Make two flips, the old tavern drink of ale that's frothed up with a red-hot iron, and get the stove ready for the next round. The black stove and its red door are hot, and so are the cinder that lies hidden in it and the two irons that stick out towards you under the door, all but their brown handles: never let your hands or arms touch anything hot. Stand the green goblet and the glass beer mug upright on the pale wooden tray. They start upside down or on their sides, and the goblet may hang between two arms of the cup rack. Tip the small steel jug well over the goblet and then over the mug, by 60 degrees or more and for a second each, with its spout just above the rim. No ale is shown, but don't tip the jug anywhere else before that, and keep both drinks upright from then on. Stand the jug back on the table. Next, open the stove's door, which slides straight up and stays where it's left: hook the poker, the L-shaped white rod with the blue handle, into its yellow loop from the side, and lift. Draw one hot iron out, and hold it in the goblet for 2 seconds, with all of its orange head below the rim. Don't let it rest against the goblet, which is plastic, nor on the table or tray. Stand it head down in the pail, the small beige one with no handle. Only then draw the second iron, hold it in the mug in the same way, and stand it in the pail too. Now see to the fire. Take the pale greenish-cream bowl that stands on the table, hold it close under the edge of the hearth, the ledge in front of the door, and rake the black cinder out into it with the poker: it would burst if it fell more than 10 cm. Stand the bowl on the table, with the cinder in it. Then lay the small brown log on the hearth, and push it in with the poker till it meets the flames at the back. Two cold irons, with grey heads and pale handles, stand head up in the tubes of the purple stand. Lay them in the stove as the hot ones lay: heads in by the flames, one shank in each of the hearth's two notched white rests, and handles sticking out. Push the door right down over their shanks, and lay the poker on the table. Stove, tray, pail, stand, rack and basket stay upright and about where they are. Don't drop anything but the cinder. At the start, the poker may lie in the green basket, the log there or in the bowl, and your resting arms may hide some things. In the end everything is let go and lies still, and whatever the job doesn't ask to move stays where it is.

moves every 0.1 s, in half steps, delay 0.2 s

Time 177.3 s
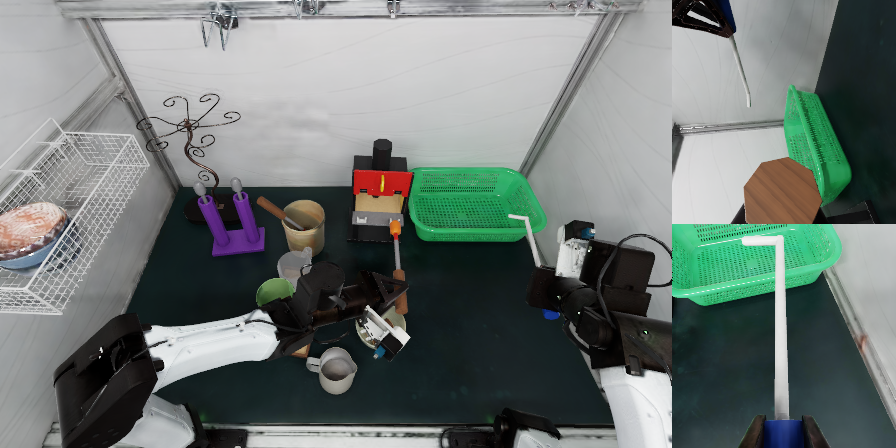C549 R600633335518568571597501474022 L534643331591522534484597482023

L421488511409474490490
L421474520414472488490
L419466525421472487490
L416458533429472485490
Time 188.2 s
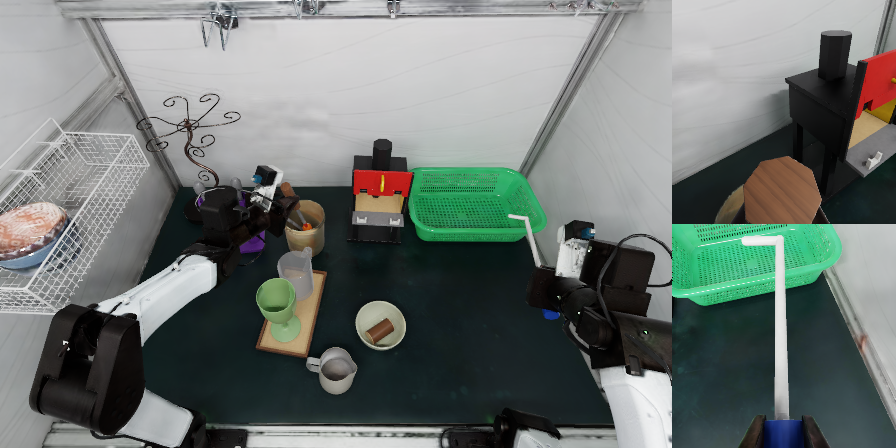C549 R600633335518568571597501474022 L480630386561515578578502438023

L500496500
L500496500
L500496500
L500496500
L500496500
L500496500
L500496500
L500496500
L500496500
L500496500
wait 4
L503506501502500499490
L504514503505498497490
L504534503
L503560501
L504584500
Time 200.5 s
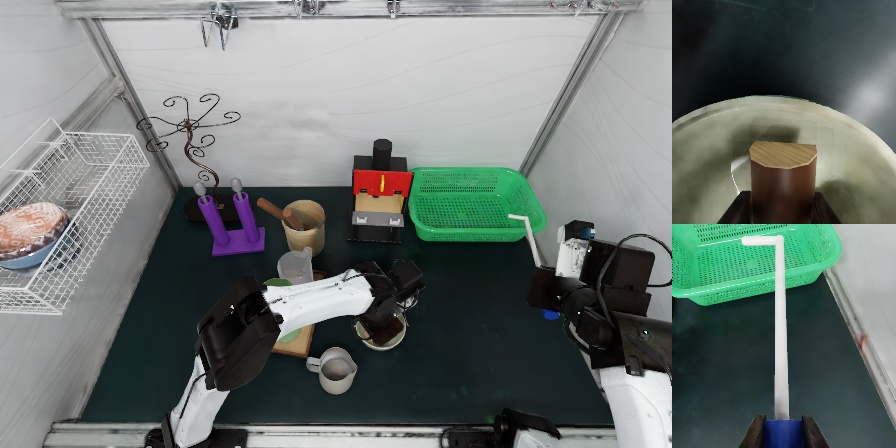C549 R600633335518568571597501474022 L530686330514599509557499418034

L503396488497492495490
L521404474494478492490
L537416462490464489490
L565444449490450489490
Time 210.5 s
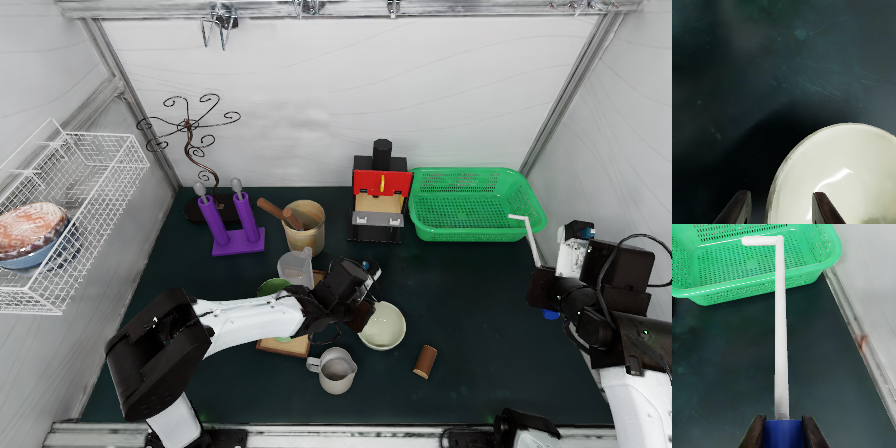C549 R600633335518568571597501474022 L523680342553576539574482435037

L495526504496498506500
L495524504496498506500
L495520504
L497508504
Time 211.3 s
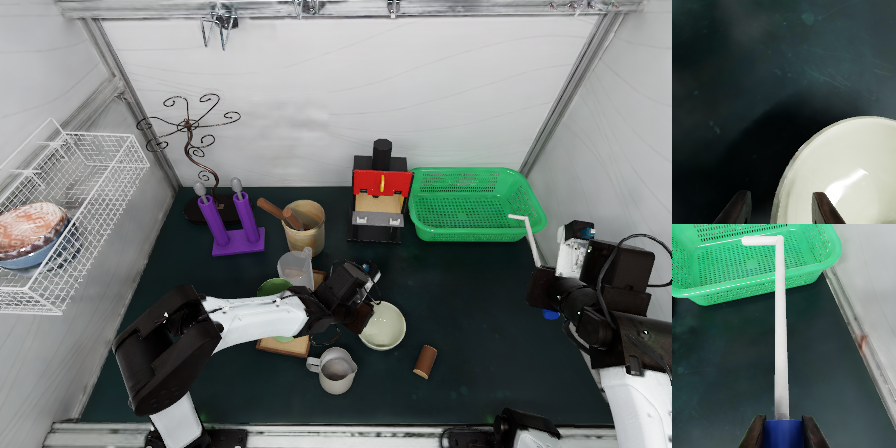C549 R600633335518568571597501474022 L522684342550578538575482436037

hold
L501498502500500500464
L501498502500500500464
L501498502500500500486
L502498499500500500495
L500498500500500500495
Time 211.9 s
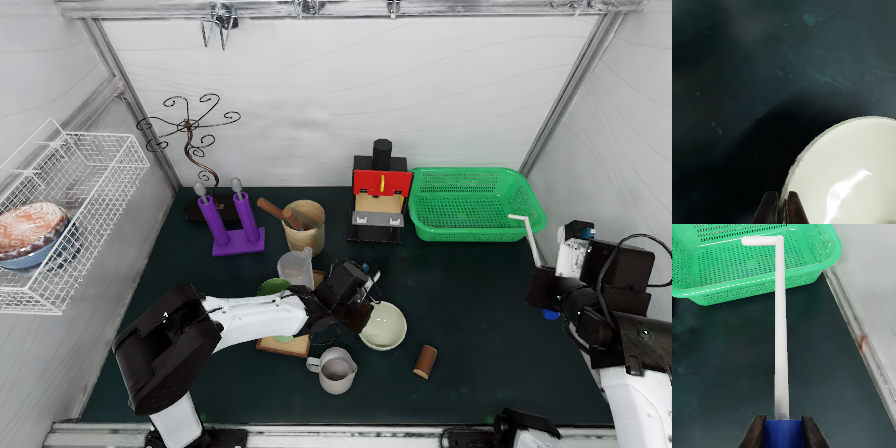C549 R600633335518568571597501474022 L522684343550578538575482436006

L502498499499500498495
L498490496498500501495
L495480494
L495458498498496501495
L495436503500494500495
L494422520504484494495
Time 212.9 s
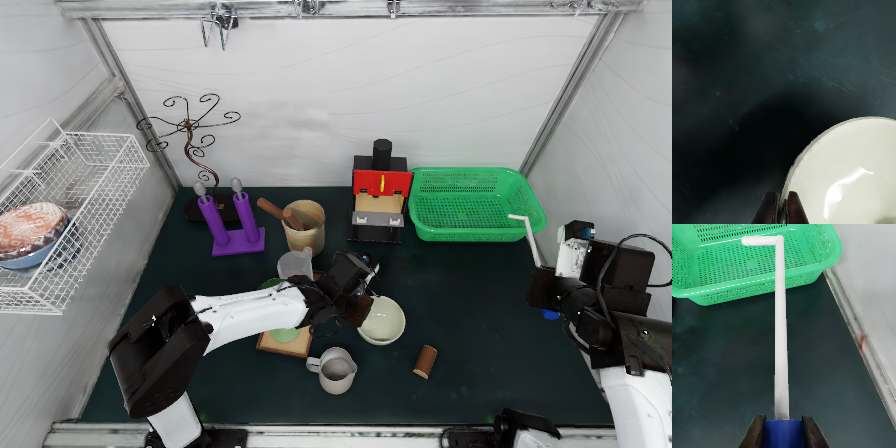C549 R600633335518568571597501474022 L520678346544580541581485443006

L481440613520430464495
L486452615522434463495
L485468609519440465495
L493472592517454470495
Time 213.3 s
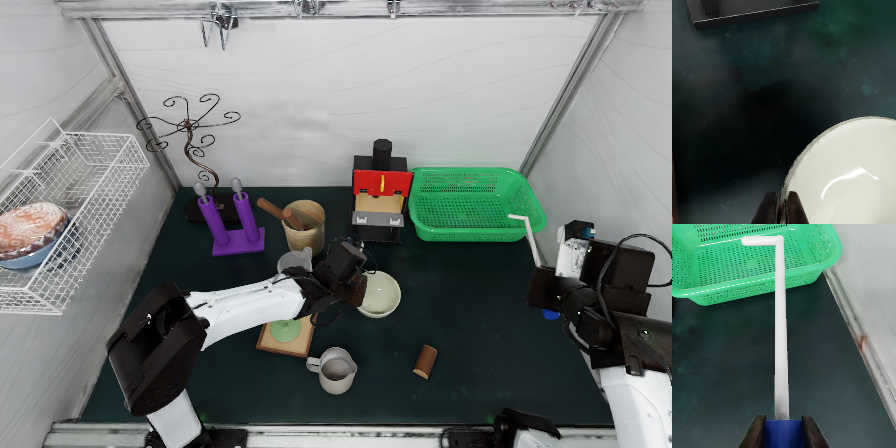C549 R600633335518568571597501474022 L515673360536573558593480469006

L499468582516464473495
L508462563516478477495
L512462548514488482495
L513464532513492485495
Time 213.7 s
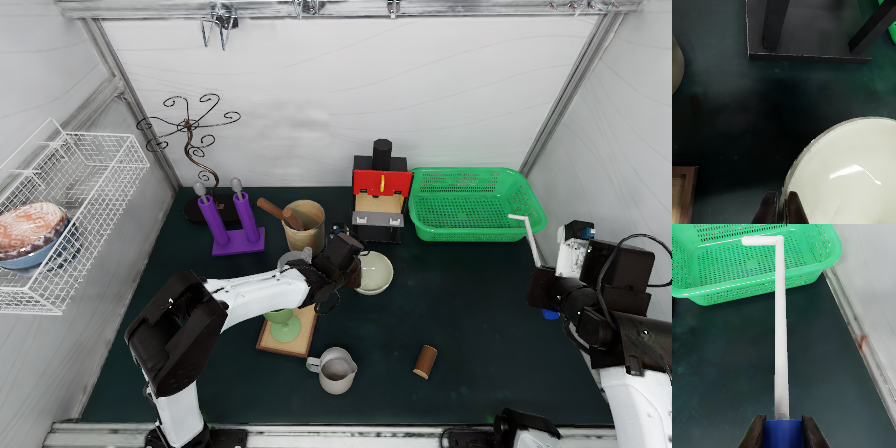C549 R600633335518568571597501474022 L512675371528570565596475486006

L514468524511494486495
L514468520511496486495
L514468520512496488495
L514468520511496486495
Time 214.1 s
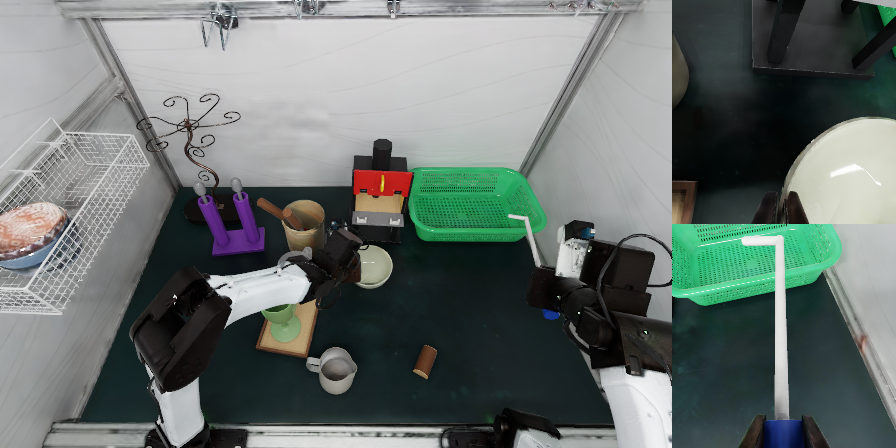C549 R600633335518568571597501474022 L512675373528570566596474487006

L514468520511496486495
L513470518510496489495
L509476514507496492495
L506484508505498496495
L502492504
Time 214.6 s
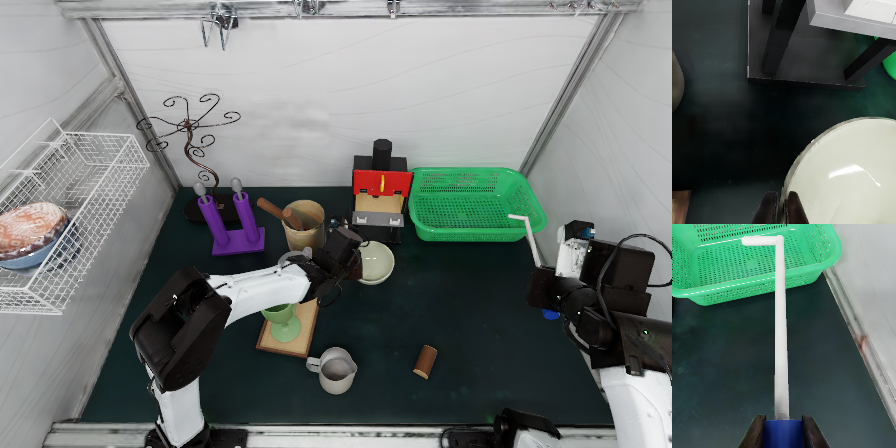C549 R600633335518568571597501474022 L513672375530566569595470487006

hold
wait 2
R494502496498502501490 L496500506498498501495
R488504493497504504490 L493498512496496502495
R460504495496500506490 L495498527
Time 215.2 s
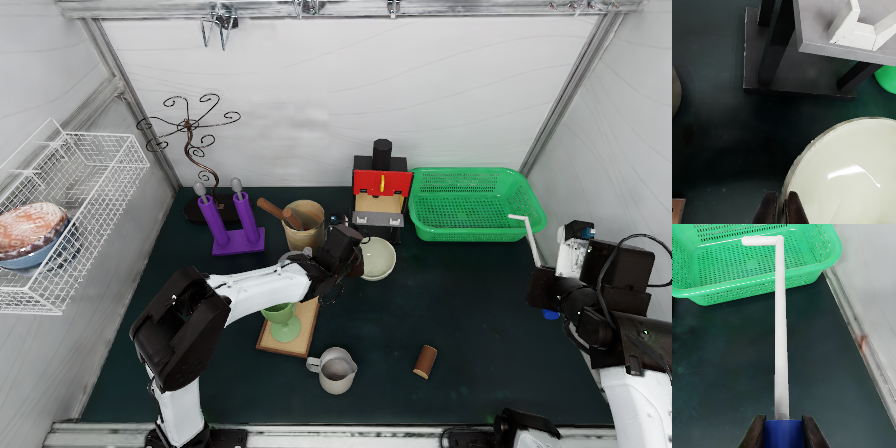C549 R600633335518568571597501474022 L514670376531565570594469487006

R438504496496496506490 L496504537495500504495
R413498499499492507490 L495512536494500505495
R403492502502492510490 L496516529494502505495
R402484504509498514490 L499514516494504505495
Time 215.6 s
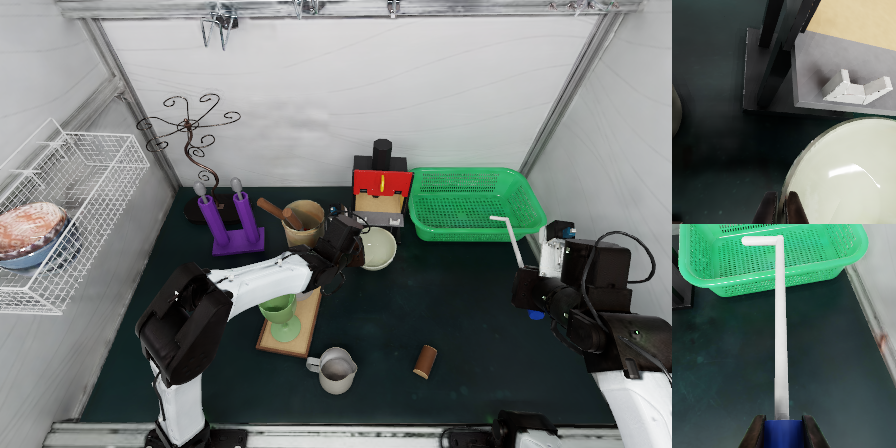C549 R586634335507570571599504486022 L513667384529563572594467491006

R404480508511504515490 L502510510495504504495
R403482511514512515490 L504510503495504504495
R400480514518516518490 L503512496495504504495
R413480517522524518490 L499516494495504504495
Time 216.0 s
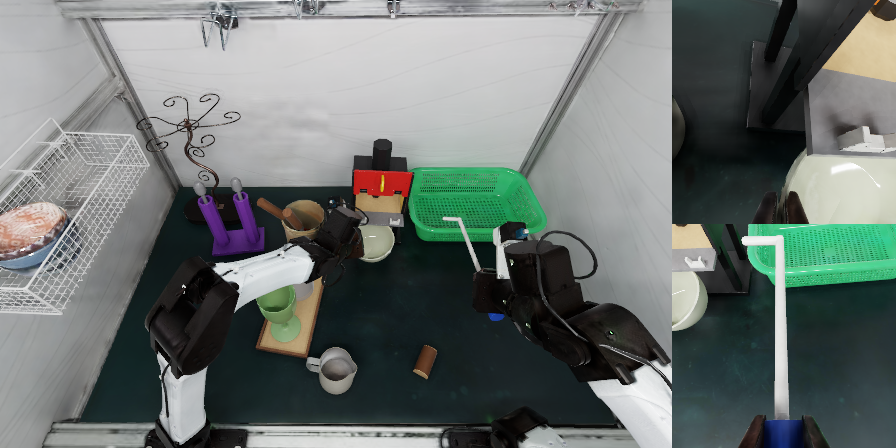C549 R565635335495569572599510498022 L513667387528563573594467491006

R425478520526530518490 L498518492495504504495
R434484520520520510490 L498518492495504504495
R438488518515510504490 L498518492495504504495
R444504518503494492490 L498518492495504504495
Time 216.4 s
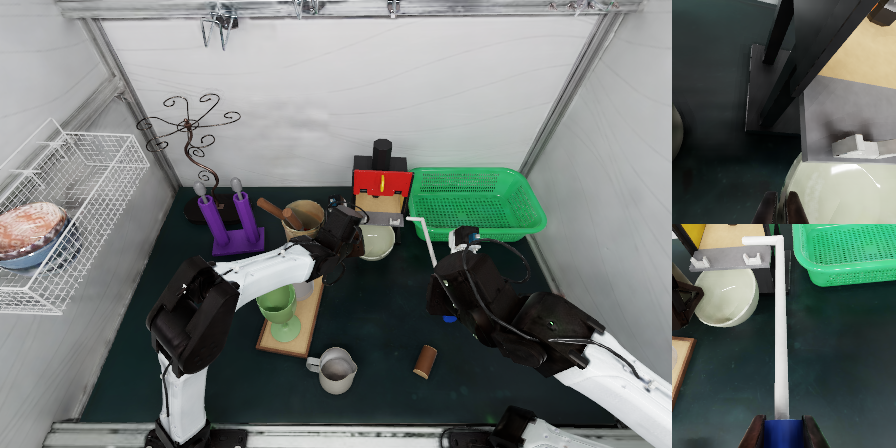C549 R550636336493566575599514497022 L513666387528563573594467491006

R445518515494482483490 L498516492495504504495
R454520520491480480490 L499514494495504503495
R455518521489476481490 L497510495
R472510520493482486490 L498508496
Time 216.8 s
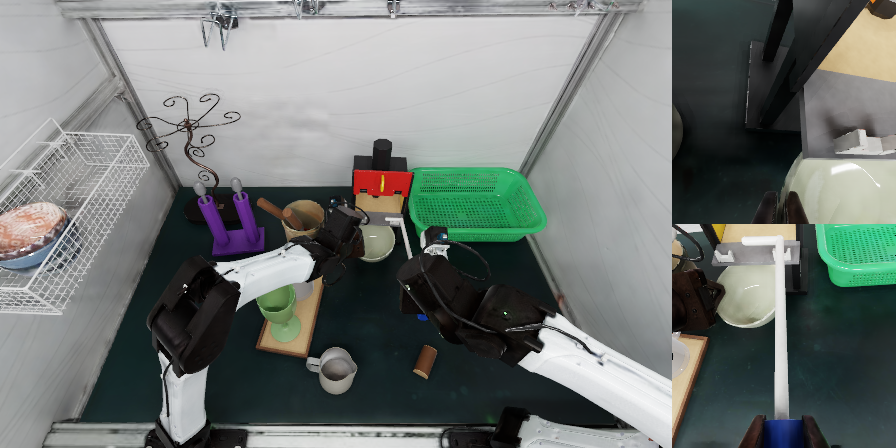C549 R541640338493569572600508502022 L514668386529564571594468490006

R492504521498492490490 L499504498
R505498515499498494490
R508494512
R503492507
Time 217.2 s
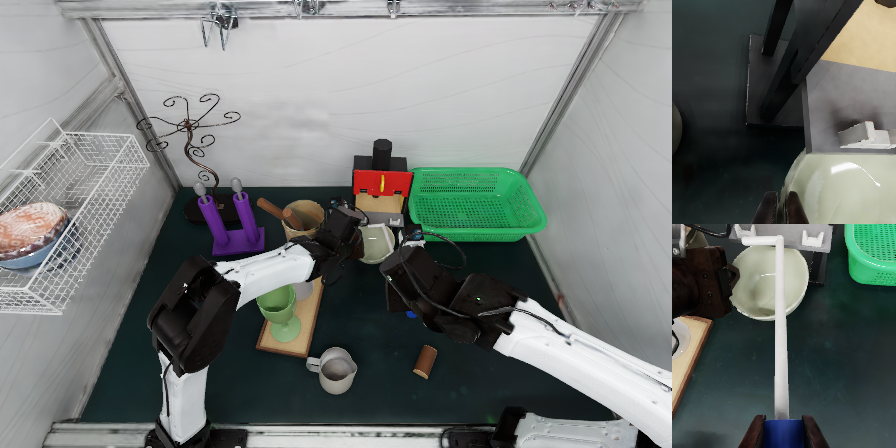C549 R537643341492572569600503509022 L514668386529565570594469490006

R503494505
R505494506
R505494506
R504494505
R504496503
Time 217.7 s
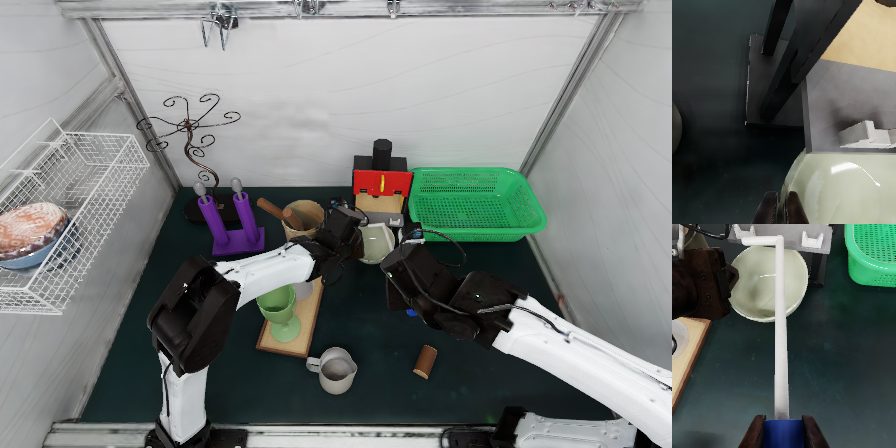C549 R537642341491572569600503509022 L514668386529565570594469490006

R505500502
R507502501
R506502499
R504502500
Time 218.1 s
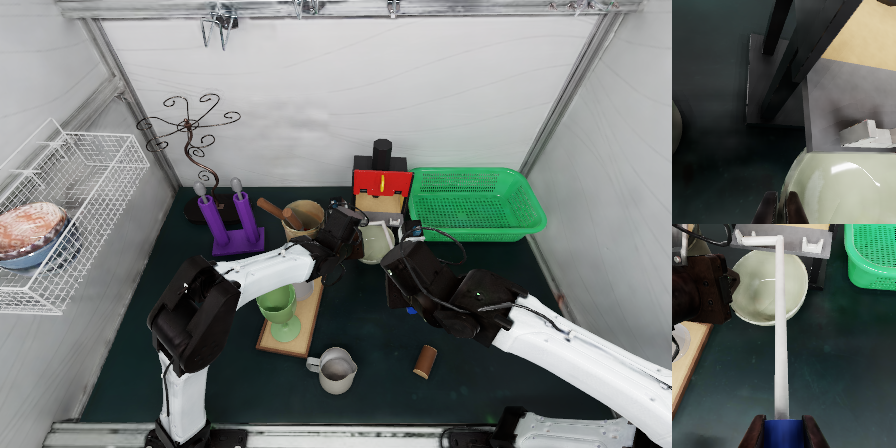C549 R537642341491572569600503510022 L514669386529565570594469490006

hold
hold
hold
hold
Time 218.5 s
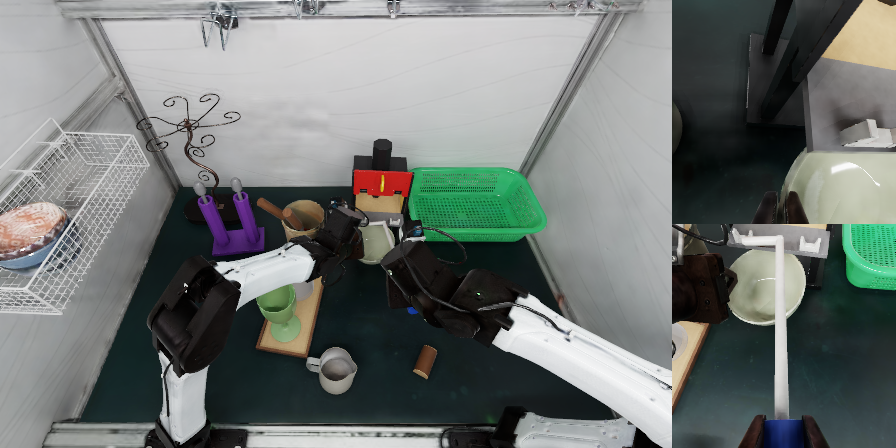C549 R537642341492572569600502509022 L514669386529565570594469490006

hold
hold
R497498508500496500490
R495496518501494502490
R495494540501494502490
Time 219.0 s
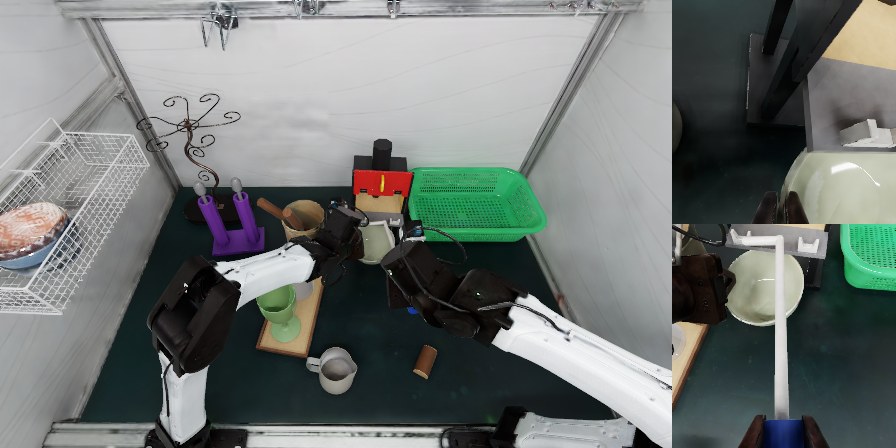C549 R537642342493572569600501509022 L514669386529565570594469490006

R492492557503494505490
R487490570503492507490
R484490574503490507490
R482486575503490507490
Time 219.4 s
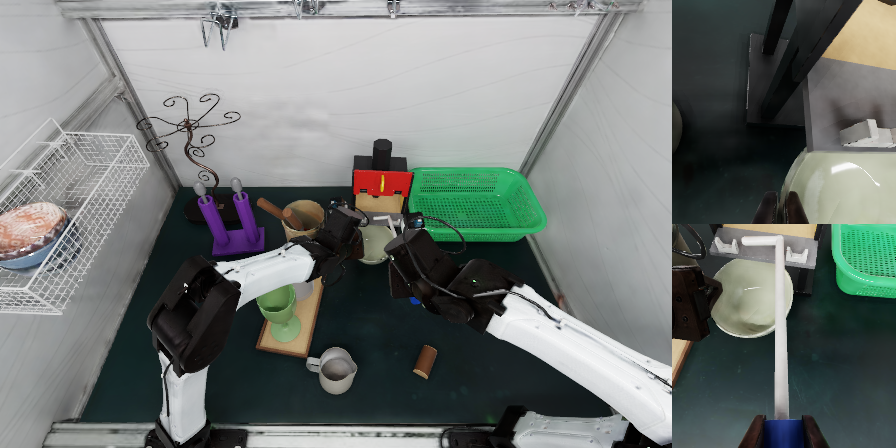C549 R540643349496573569600499507022 L514669386529565570594469490006

R481486576504490509490
R481484576504490509490
R482486575504490509490
R482486575504490509490
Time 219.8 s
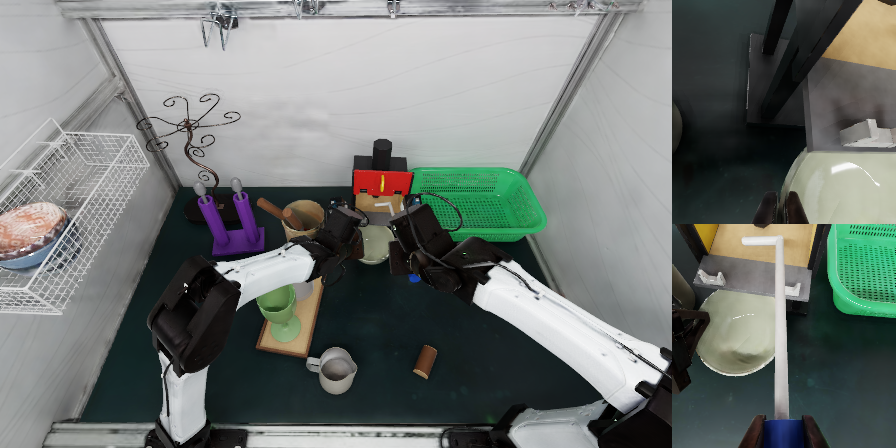C549 R541643361497573569600498507022 L514669386529565570594469490006

R482486575504490509490
R484486574504490509490
R484486574504492509490
R485498558503494507490
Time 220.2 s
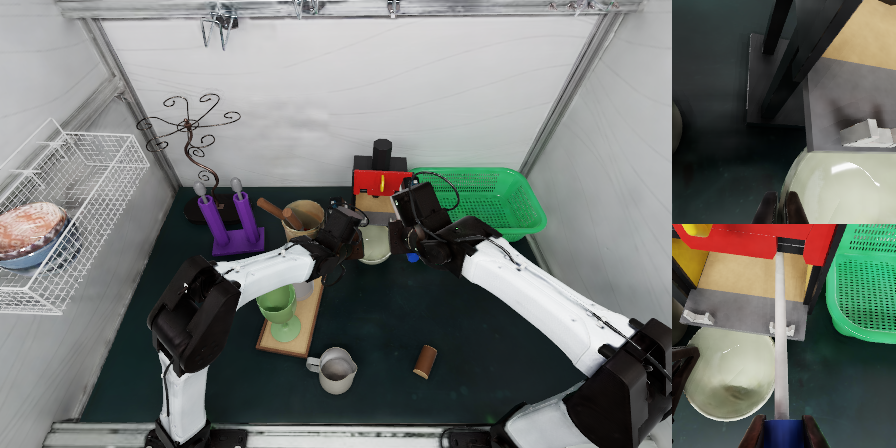C549 R542643373496573569600499507022 L514669386529565570594469490006

R485512547505494506490
R483524526505494506490
R483528515506494508490
R486532504501496506490
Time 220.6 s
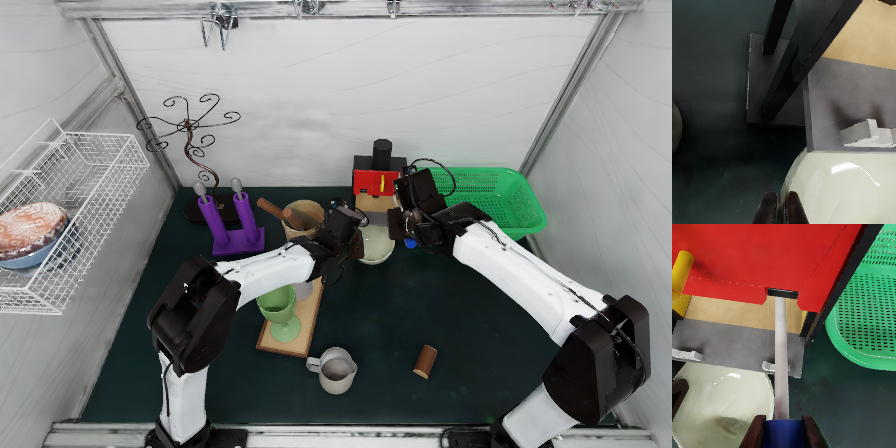C549 R542644381497572569600499506022 L513669386529565570594469490006

R488532499498496505490
R487516502501496506490
R487512502501496506490
R487508502501496506490
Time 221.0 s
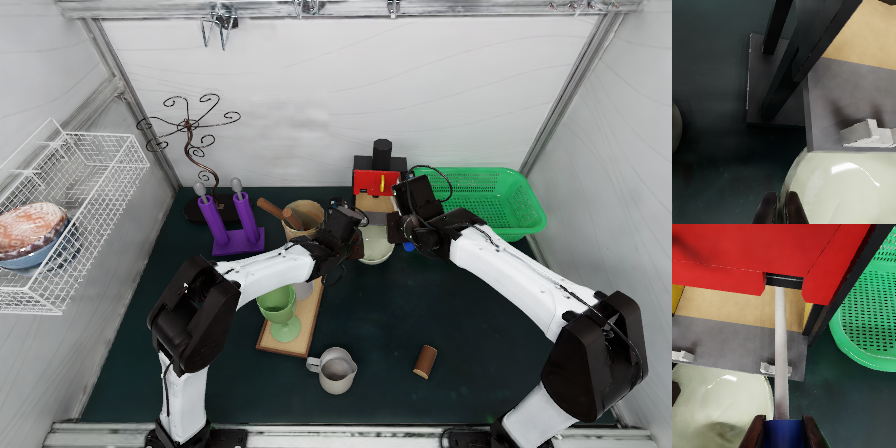C549 R542648381497572569600498507022 L513669386529565570594469490006

R487506502501496506490
R490508489501498506490
R491510477
R492508464
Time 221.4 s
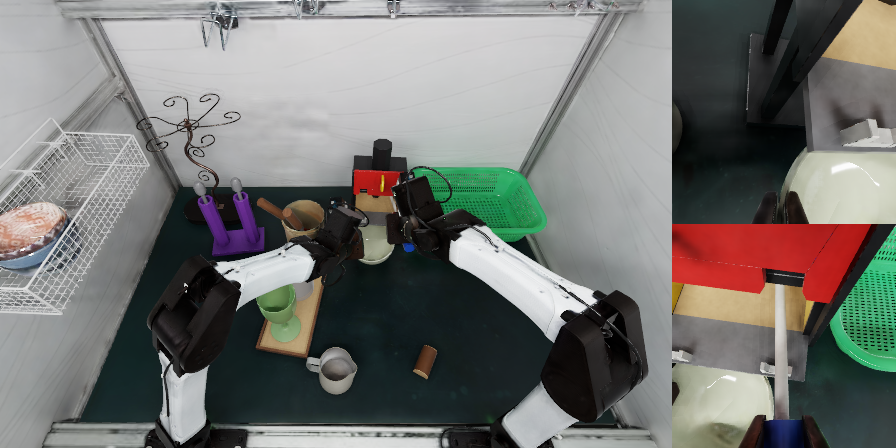C549 R542649381497572569600499507022 L513669386529565570594469490006

R493500452500500504490
R493498444
R492498442496500502490
R495498443
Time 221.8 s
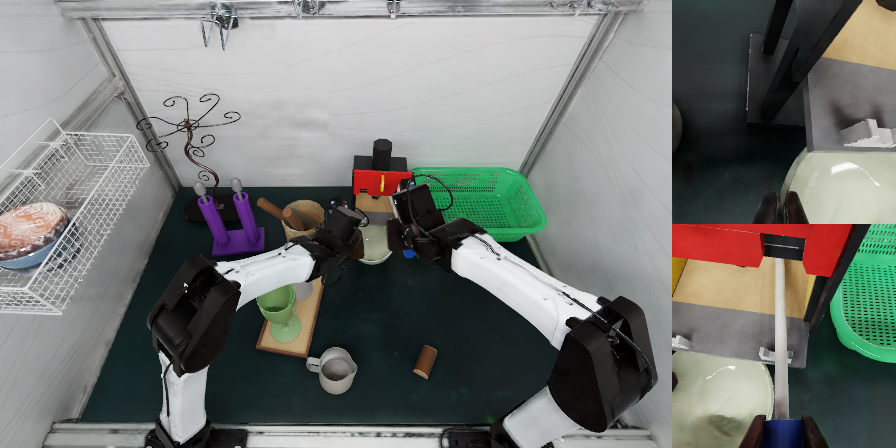C549 R542651377496572570600499507022 L513669386529565570594469490006

R498498444
R499500443
R499500443
R498500445
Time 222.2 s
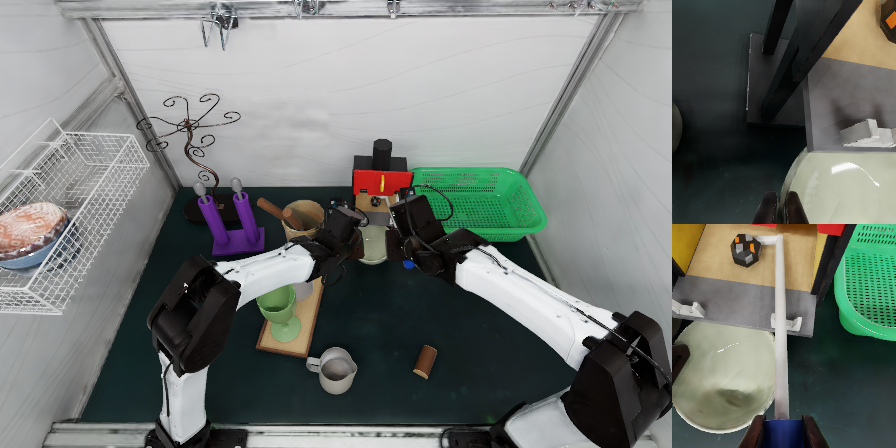C549 R541650370496572569600499507022 L513669386529565570594469490006

R497500448
R496502449
R496504449
R496504449
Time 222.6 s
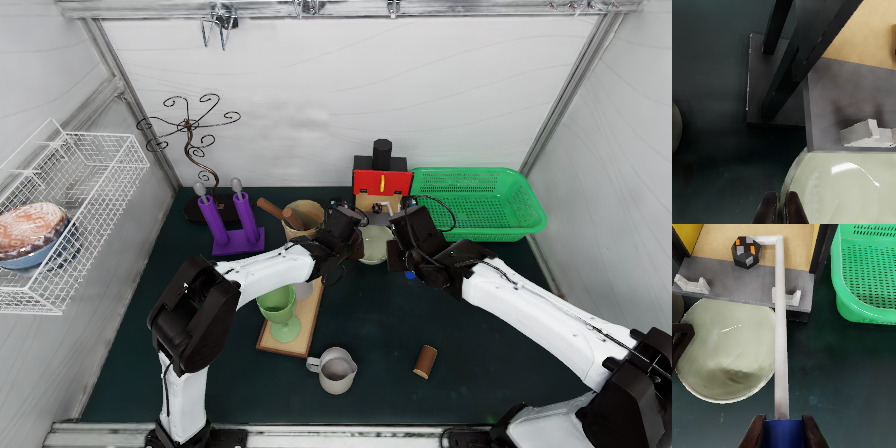C549 R541650364497571570600498506022 L513669386529565570594469490006

R496506449495498503490
R494506450495498503490
R494508450495498503490
R489508454495496504490
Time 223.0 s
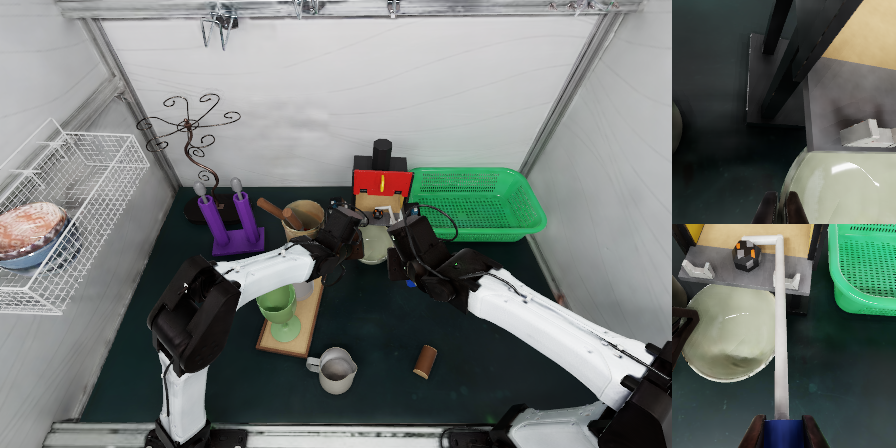C549 R541649359497571571600499505022 L513669386529565570594469490006

R486506460494494505490
R487506468494494505490
R493508477493496503490
R495506480495496504490
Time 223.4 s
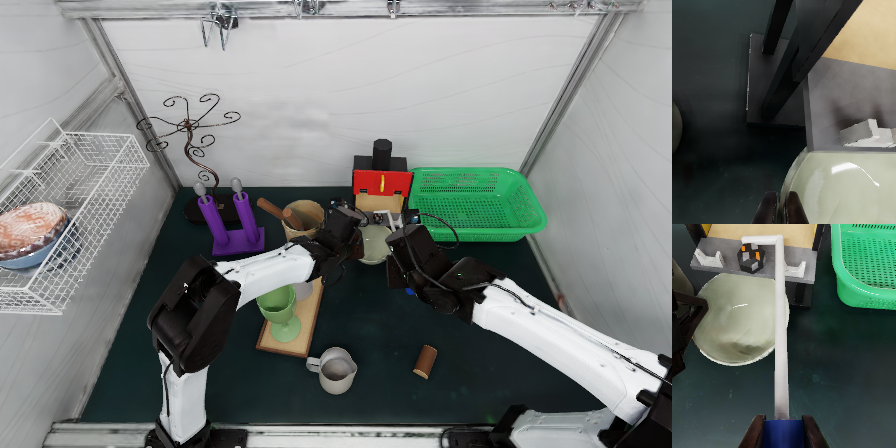C549 R540649355496571571600499507022 L513669386529565570594469490006

R496506482495496504490
R499498479495498503490
R502490477494498501490
R503472479496500500490
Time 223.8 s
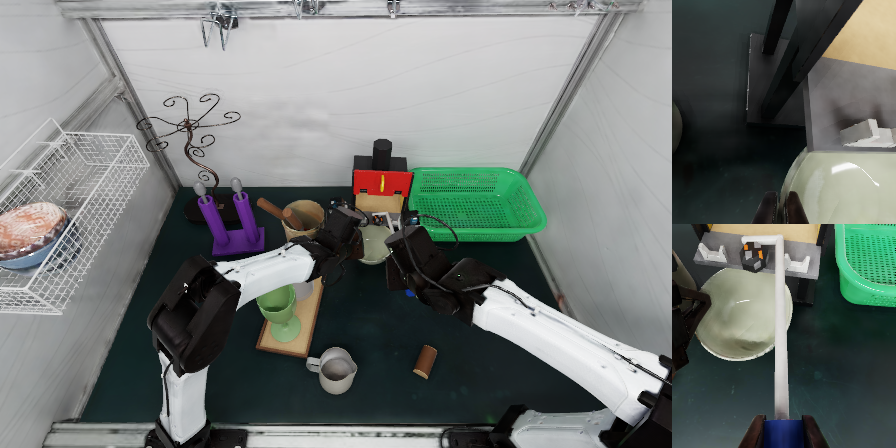C549 R540649354495571570600499507022 L513669386529565570594469490006

R503452483499504503490
R503452474502506504490
R506464462502506504490
R506476446
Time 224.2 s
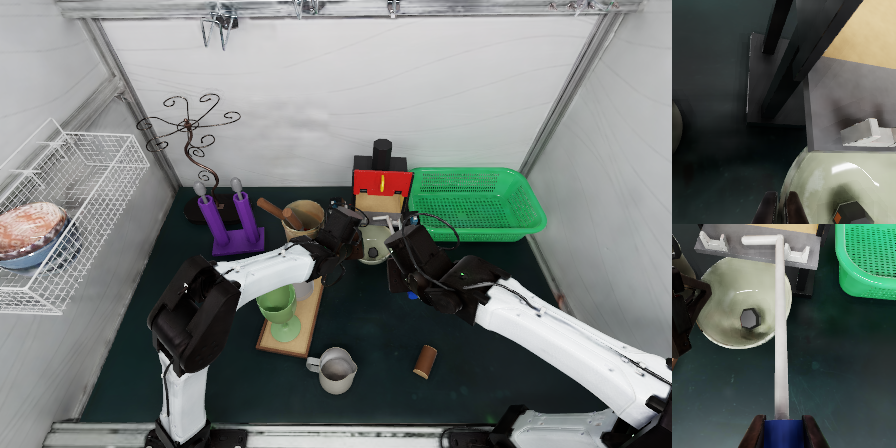C549 R540646352496573568600499507022 L513669386529565570594469490006

R504478443
R500480453504502503490
R498484468504500503490
R502488486
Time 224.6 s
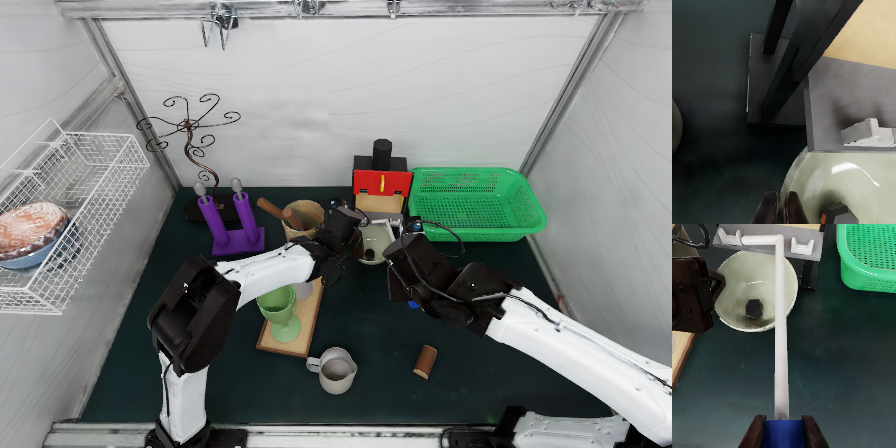C549 R538643343494573568600500509022 L513669386529565570594469490006

R506494493
R505496497
R505496497
R505496497
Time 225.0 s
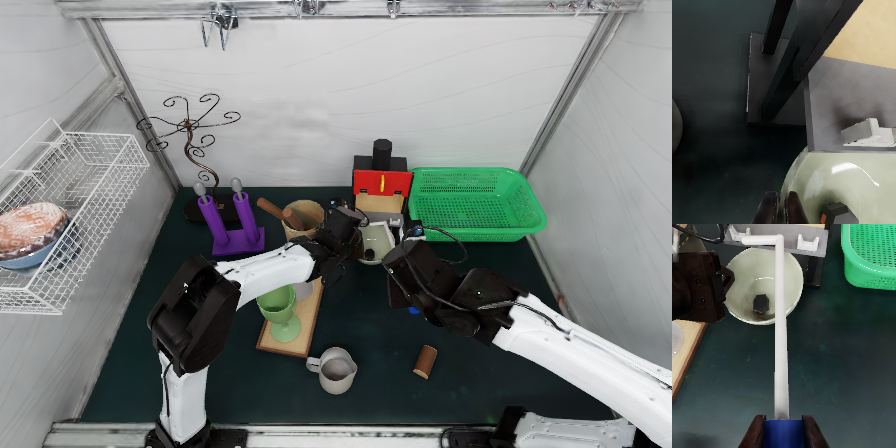C549 R538642342493573568600501510022 L513669386529565570594469490006

R505496497
R504496498
R504496498
hold
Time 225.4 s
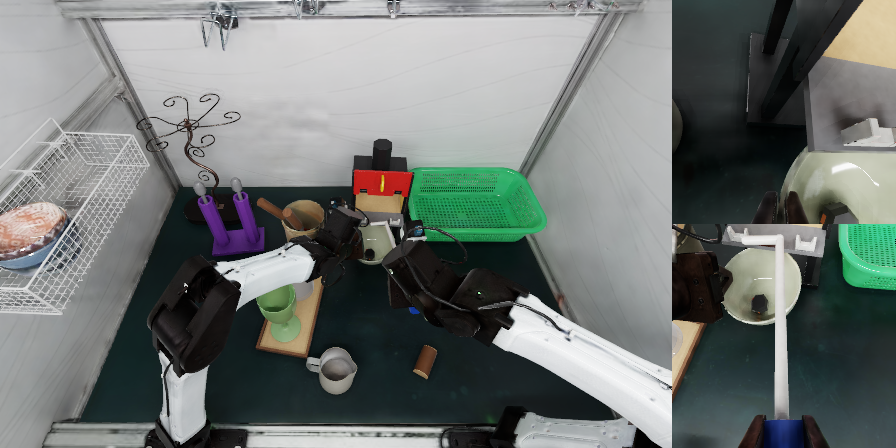C549 R538642341493572569600501509022 L513669386529565570594469490006

hold
hold
hold
hold
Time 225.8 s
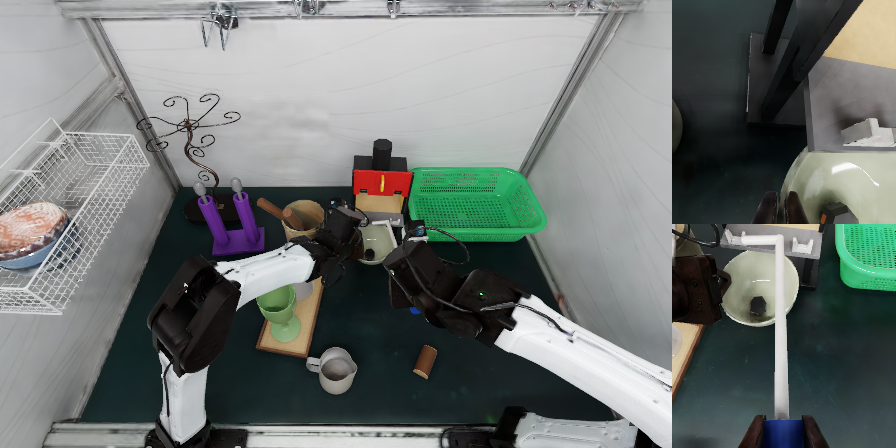C549 R539641341494572569600501508022 L513669386529565570594469490006

R503492501504496503490
R505484502508494503490
R526474494511490504490
R544466490513486505490
R578470487506488504490
R600474486501492502490
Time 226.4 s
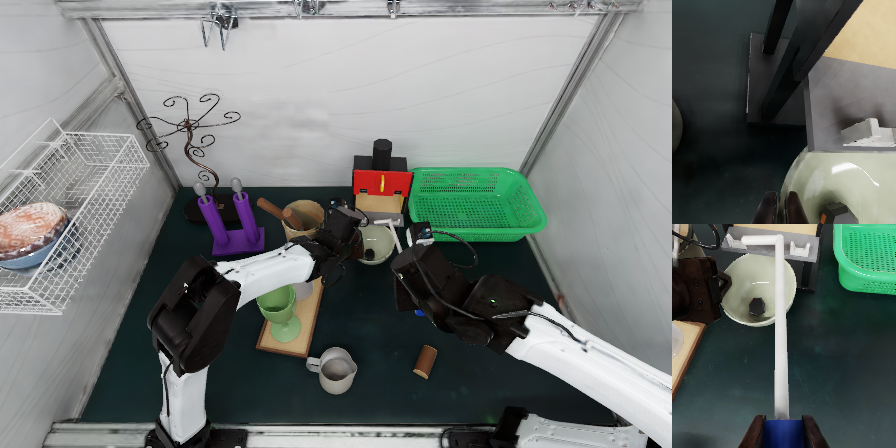C549 R543639339491569572599502510022 L513669386529565570594469490006

R619486490495500498490 L498498490502498499495
R626498486489506496490 L497496479504496498495
R625508487487510495490 L497498461504496498495
R616512487487510495490 L498484450506496495495
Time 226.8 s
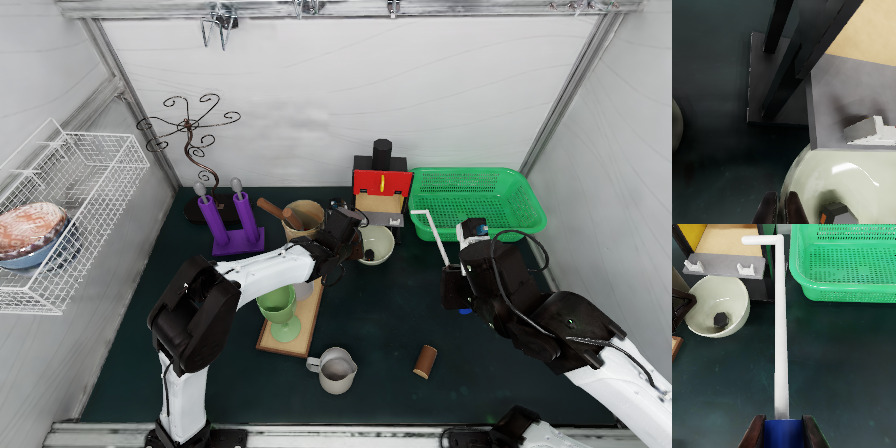C549 R565633338496566575600505501022 L512671385528566570595470491006

R604510490491510495490 L509470436505506496495
R598504496498510496490 L516460431505514496495
R581500499501508497490 L524456429503528501495
R570498502502506499490 L528464420500542509495
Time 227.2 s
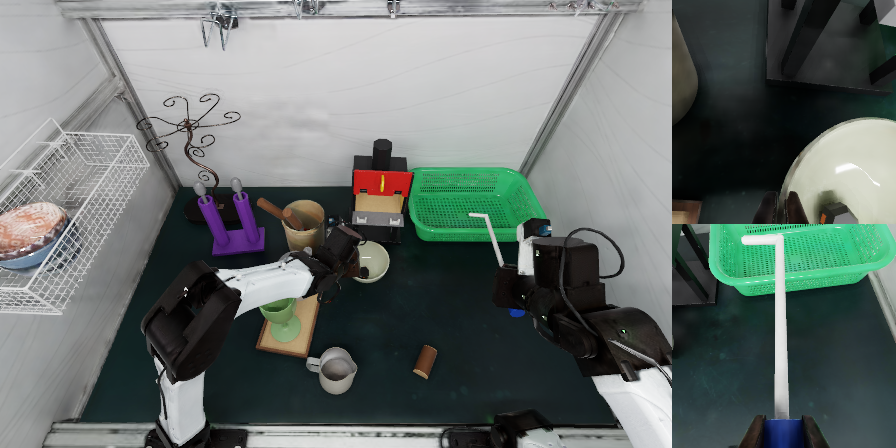C549 R589634336512569572598502482022 L511676375526570567596474490006

R543496506502502499490 L538466409496564515495
R525498506502500499490 L545470394493578519495
R507496510503494501490 L548474391493588517495
R499496512503492501490 L549480388492592515495
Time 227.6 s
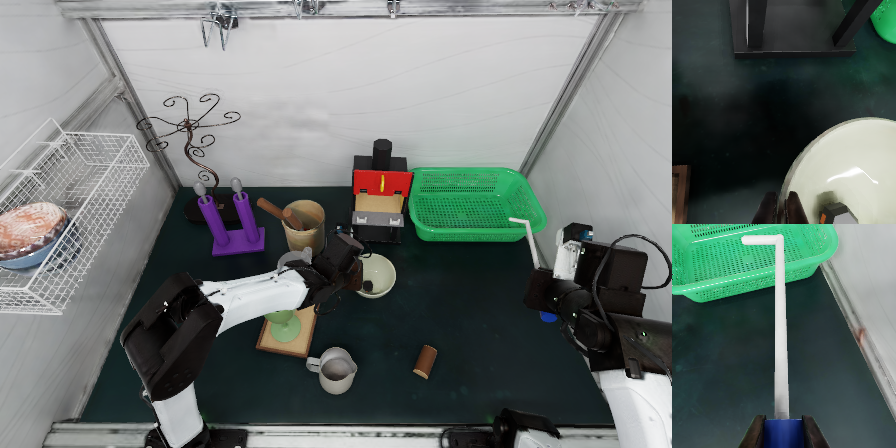C549 R601634333521569569596500471022 L516673362538573557591480464006

R497496512503492501490 L544494402494586510495
R494494512503492501490 L540504412496578506495
R494494512503492501490 L533512434498560501495
R494494512504492503490 L526520448499544498495
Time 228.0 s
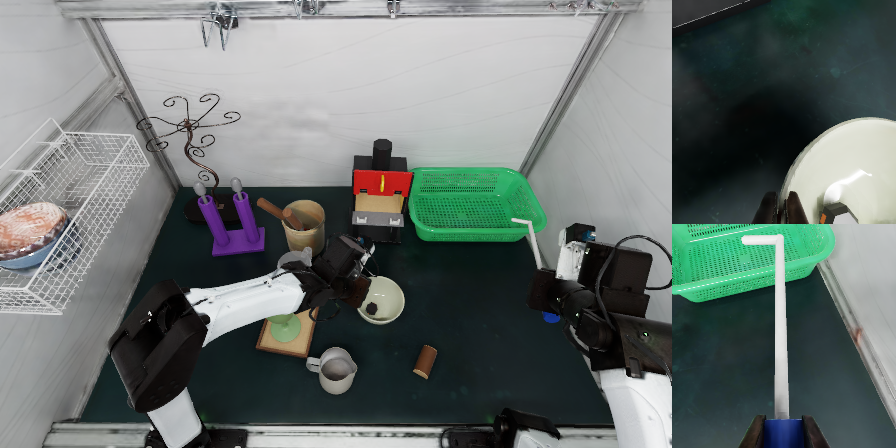C549 R601634333521569569596500471022 L521674351550577540576484437006

R494494512505494502490 L515522462497528499495
R496492511504496500490 L512522474497516499495
R498494510 L513514481496512497495
R500496504 L514508482496510497495
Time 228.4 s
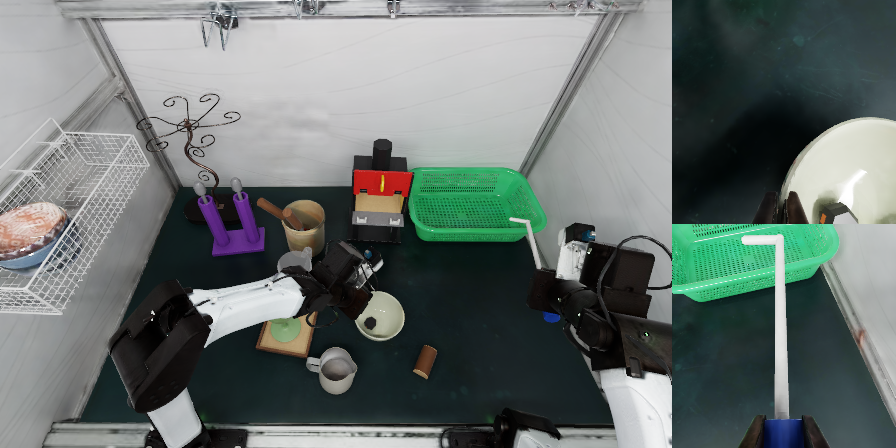C549 R601633334519569570596501473022 L522678346553578532567485427006

L514504482496508497495
L512502483496508495495
L512502483496508495495
L511502481496508497495
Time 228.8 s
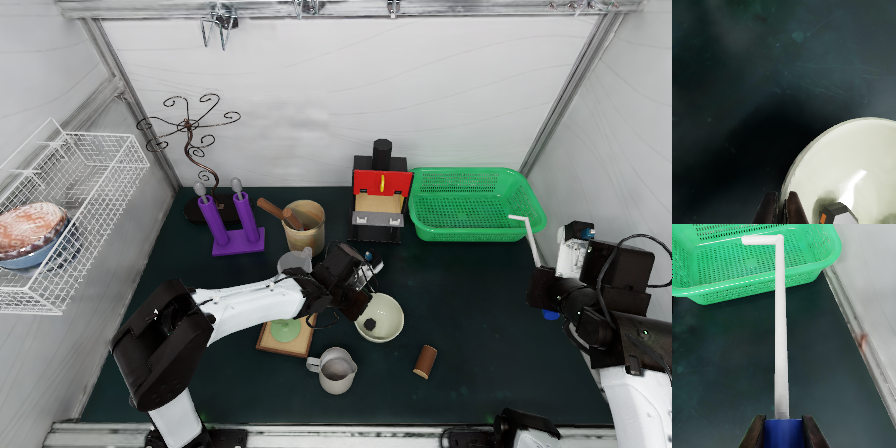C549 R601633335518568571597501474022 L522678346553578532566485427006

L510502484496508497495
L507502488497506499495
L504502494
hold
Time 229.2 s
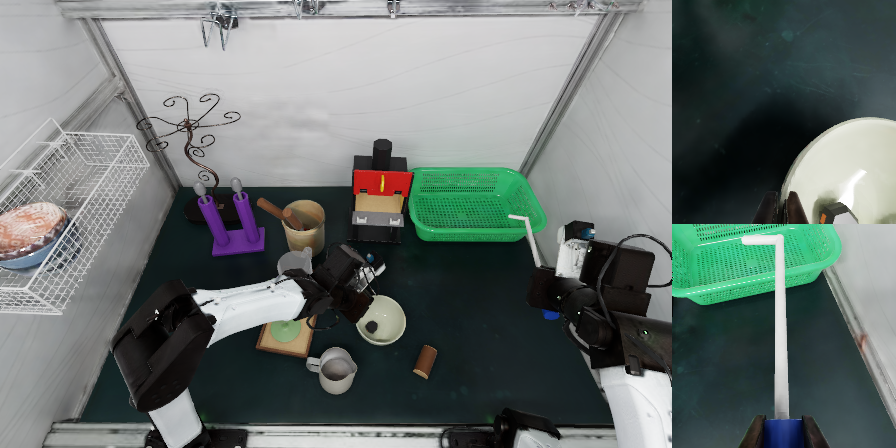C549 R601633335518568571597501474022 L523678344556578529564483425006

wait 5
L499510503
L501522506504498498495
L499528503502498499495
L498528501500498500495
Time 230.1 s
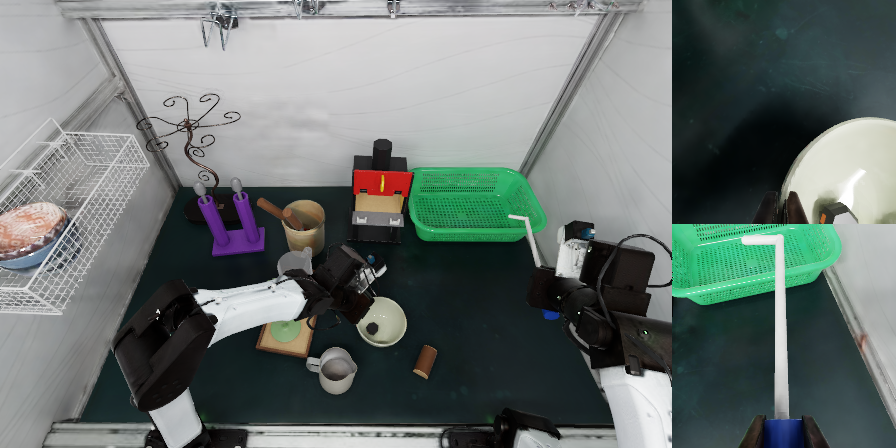C549 R601633335518568571597501474022 L523680344556578529563483424006

L499512503
L503500505
hold
L500500504
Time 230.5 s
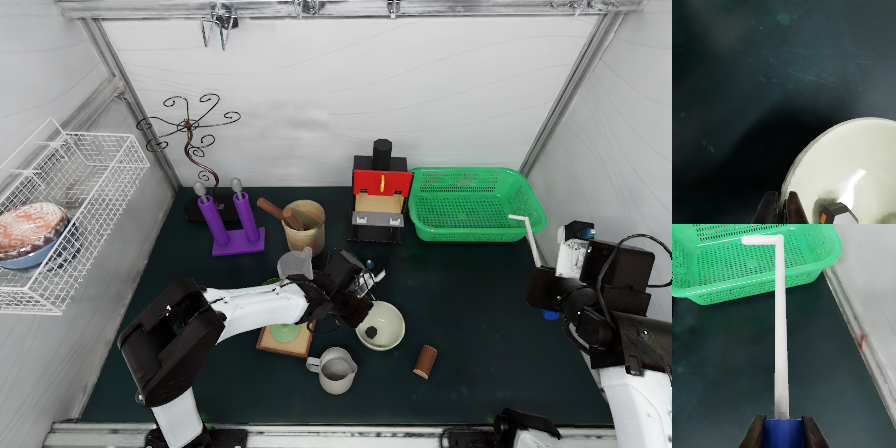C549 R601633335518568571597501474022 L523683343555578528563483424006

L499500503502498499519
L499500503502498499519
L499500503500498500515
L493506499
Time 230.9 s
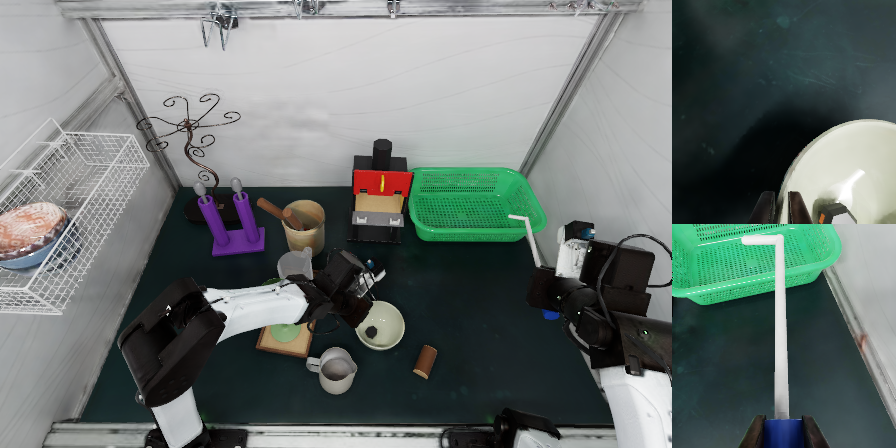C549 R601633335518568571597501474022 L524682344557577530563483424024

L491508495
L491508495
L491508495
L491508495
L492506497
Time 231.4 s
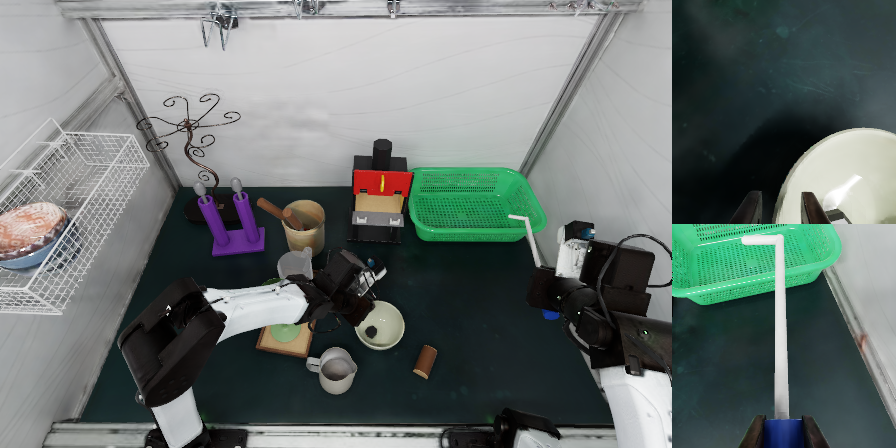C549 R601633335518568571597501474022 L524682344557577530563483424024

L495506498
L496504500
L498502501
hold
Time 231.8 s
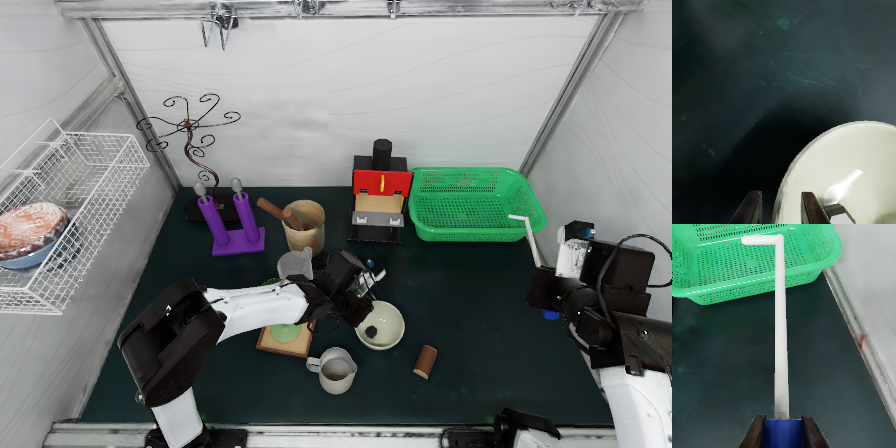C549 R601633335518568571597501474022 L523683344556578529563482424024

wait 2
L497488499499500503500
L494480496497500504500
L494450496
L501416502501500502500
